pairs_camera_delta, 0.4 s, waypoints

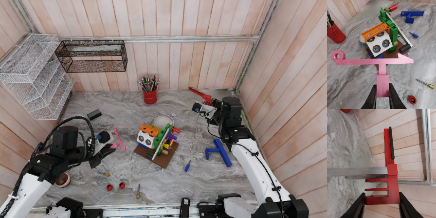R 218 -18 779, -9 -44 89, 30 -87 -40, 47. L -210 159 703, 67 0 74, 48 76 -44, 17. Camera 858, -1 -63 -77

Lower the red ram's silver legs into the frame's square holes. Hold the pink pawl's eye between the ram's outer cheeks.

R: position x=-76 y=+0 z=-89 rotation rx=+27.4 ry=+6.0 rz=-16.5 grip=-14 | L: position x=+9 y=-21 z=-27 rotation rx=+7.4 ry=+5.3 rz=+0.6 grip=-15
